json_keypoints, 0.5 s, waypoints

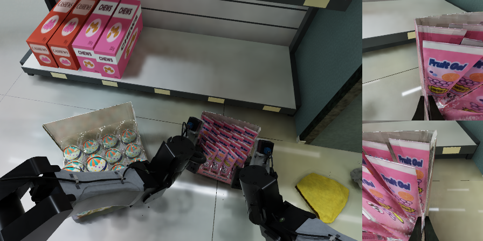R 290 -237 23, 88 -13 -45, -17 -98 -5, 6. L 351 -94 19, 74 -50 -45, -54 -84 5, 7. Camera 9 -17 641, 56 -5 -83, -3 -100 4
{"right": {"points": [183.4, -221.8, 77.0, 291.7, -224.9, 23.8, 287.3, -250.0, 22.5]}, "left": {"points": [262.4, -34.1, 73.6, 343.4, -105.8, 20.0, 358.2, -82.9, 18.7]}}

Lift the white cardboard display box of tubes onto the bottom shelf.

{"right": {"points": [208.6, -217.8, 157.2, 320.2, -220.3, 111.8, 316.6, -242.8, 110.0]}, "left": {"points": [278.7, -29.5, 146.8, 363.6, -98.5, 96.2, 375.8, -78.4, 94.8]}}
